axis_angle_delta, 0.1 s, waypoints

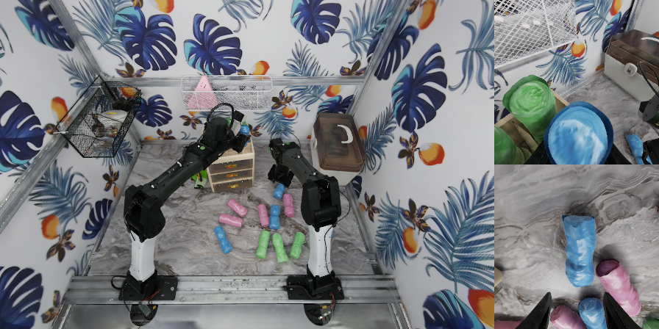R 406 -208 88, 7 -5 -100, -49 -87 1, 53. L 513 -46 295, 74 -56 -37, -61 -79 -1, 42. Camera -116 -58 886, 62 0 -78, 0 -100 0

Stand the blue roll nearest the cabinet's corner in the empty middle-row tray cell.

right position: 0.5 -0.9 -2.4; rotation: 0.28 -0.16 0.95 1.3; gripper: 5.3
left position: 0.2 -0.2 0.7; rotation: -0.51 -0.86 -0.08 1.9; gripper: 4.3
